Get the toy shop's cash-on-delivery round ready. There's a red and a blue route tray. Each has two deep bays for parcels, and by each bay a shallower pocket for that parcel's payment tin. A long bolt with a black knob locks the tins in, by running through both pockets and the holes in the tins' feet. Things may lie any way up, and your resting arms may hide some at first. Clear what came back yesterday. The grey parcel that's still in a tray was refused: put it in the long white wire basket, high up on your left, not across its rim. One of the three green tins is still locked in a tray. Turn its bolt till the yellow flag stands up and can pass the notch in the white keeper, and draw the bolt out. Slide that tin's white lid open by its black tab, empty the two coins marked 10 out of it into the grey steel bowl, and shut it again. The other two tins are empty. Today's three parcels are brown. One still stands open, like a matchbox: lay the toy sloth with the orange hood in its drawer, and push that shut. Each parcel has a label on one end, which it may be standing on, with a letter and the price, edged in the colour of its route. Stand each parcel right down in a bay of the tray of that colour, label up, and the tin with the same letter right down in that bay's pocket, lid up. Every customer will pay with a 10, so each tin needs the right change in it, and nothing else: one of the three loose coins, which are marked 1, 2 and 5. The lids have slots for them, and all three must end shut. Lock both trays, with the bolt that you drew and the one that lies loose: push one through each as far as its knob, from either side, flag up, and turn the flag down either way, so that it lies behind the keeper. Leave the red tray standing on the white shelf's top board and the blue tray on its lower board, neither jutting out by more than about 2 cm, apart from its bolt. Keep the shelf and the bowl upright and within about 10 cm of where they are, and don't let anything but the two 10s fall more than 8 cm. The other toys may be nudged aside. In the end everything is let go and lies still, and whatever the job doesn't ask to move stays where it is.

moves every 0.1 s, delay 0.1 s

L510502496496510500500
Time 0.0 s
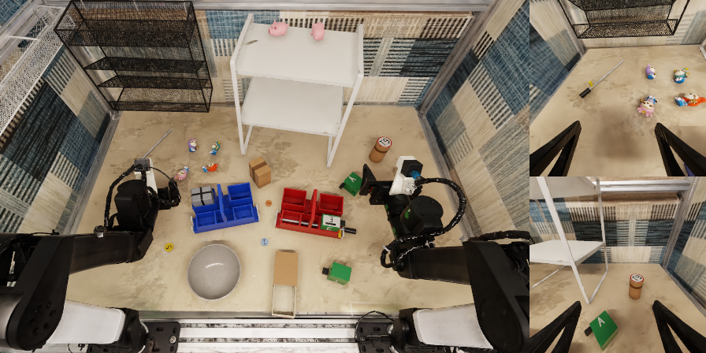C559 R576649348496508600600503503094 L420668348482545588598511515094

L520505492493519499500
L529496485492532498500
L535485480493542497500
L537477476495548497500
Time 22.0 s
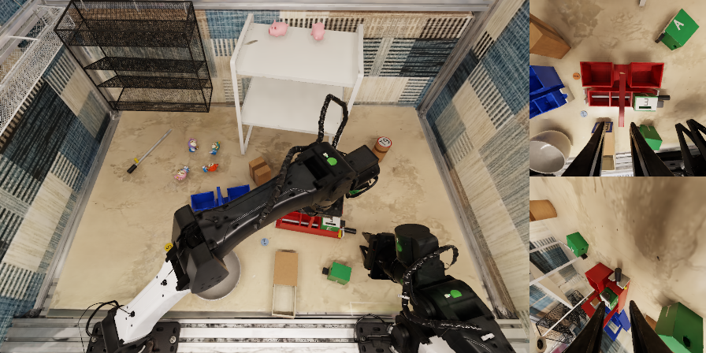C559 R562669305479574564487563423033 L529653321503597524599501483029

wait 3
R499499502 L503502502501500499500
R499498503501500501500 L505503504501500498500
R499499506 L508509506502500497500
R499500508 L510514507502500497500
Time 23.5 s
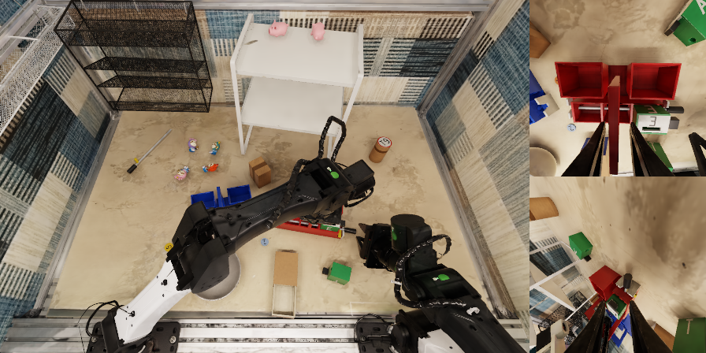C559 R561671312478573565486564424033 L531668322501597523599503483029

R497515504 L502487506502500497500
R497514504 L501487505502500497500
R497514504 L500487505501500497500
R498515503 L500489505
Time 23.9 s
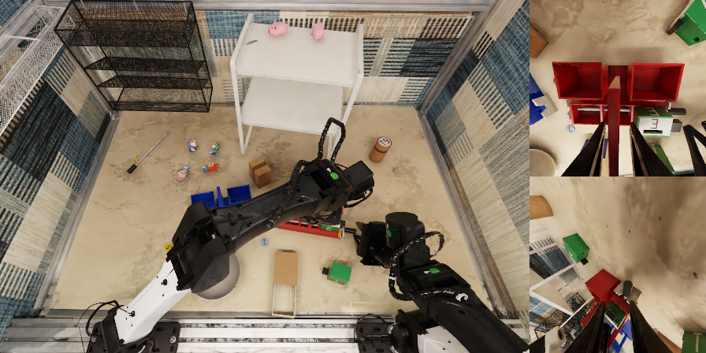C559 R560674314478573565486563424033 L531668322502597523599502484029

R498515502 L500489505
R498513501 L501489503
R499510499 L501491501
R499509498499500500500 L501492499501501499472
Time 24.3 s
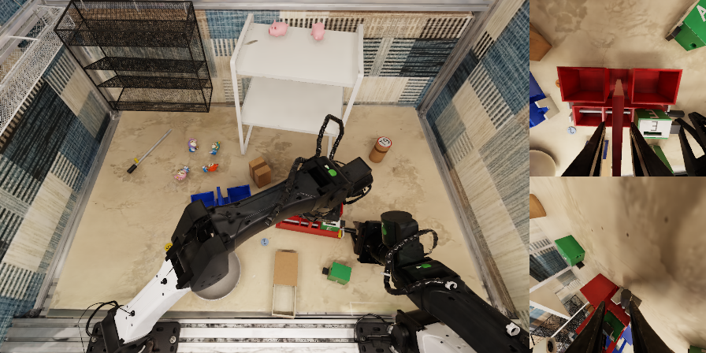C559 R560678316478573565486563424033 L531667324503597524599501484029

R499511497 L501493498500501499472
R499513496 L501493499500501499490
R499512496 L501493499500501499493
R499510495498500500500 L502494499500501499493
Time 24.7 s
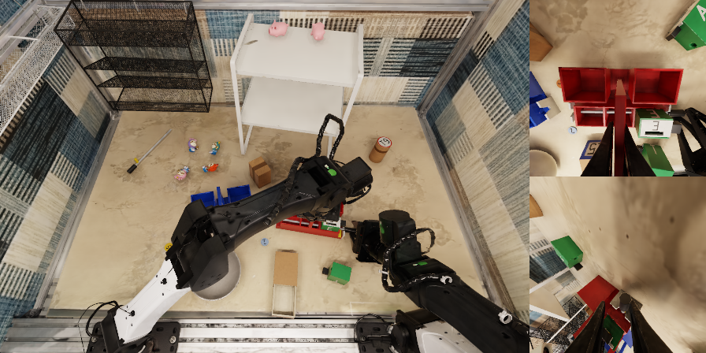C559 R560679317478574564486562423033 L531667324502597524599502484008

R500510494 L502494499501500498493
R500508494 L503495501
R500507494 L503496502
R500507493 L502496502
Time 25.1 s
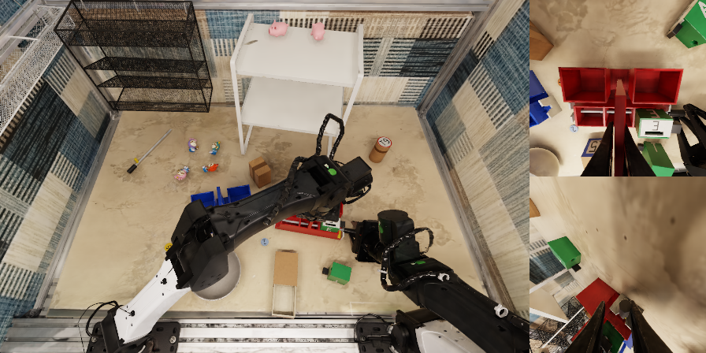C559 R559680317478574564486562423033 L531667323502597523599502483009

R500507493 L502496502
R500508493 L502497502
R500507493 L502499501
R500504496
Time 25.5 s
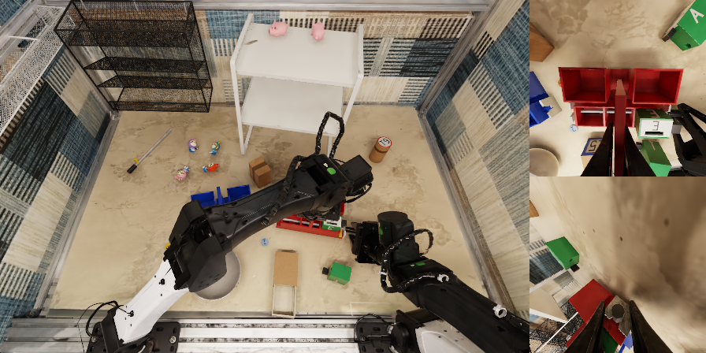C559 R559681316478574563486562423033 L531665324504597524599500483009

R500502498 L500503500
L499502501
hold
hold
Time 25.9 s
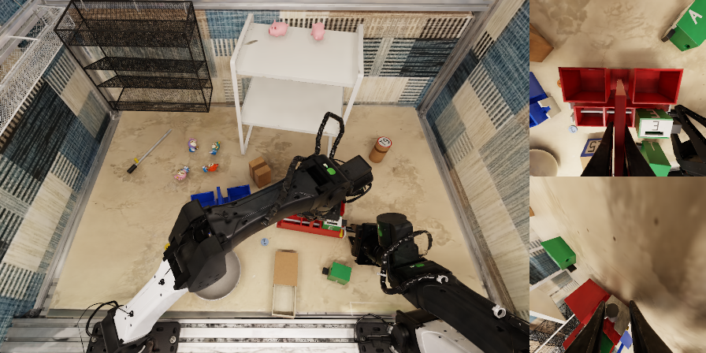C559 R559682316478575563486561422033 L531666324504597524599500483009

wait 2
L500502501
L500503501
L500506501500500501493
L500509501
L500511500500500502493
